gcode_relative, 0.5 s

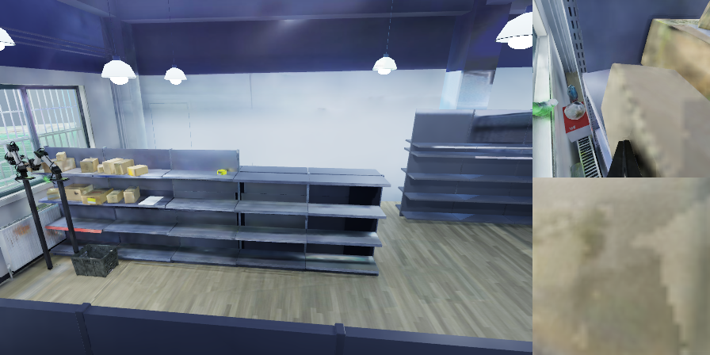R 292 326 85, 81 53 -24, 29 0 96, 24. L 307 459 114, 84 -45 -30, -44 -89 10, 0. Camera -2938 -3084 1066, 95 10 -30, 10 -99 0

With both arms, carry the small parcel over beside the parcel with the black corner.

T1 G91 G1 X-4.1 Y-1.1 Z34.7 A0.9 B-0.1 C1.0 S24.2
T2 G91 G1 X-3.3 Y-3.2 Z25.3 A0.0 B0.0 C0.0 S0.5
